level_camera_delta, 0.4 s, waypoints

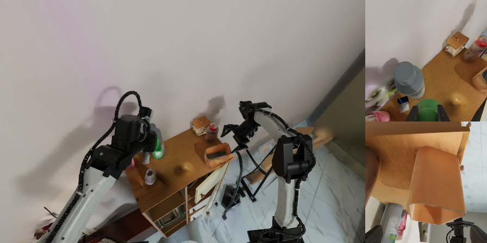R 204 754 467, -53 84 -13, 40 11 -91, 93. L -136 546 391, 22 60 77, 96 0 -28, 19. Camera 866, -2 78 63, 100 3 0

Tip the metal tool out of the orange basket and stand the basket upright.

R501505493486515503501 L446494487501488500481
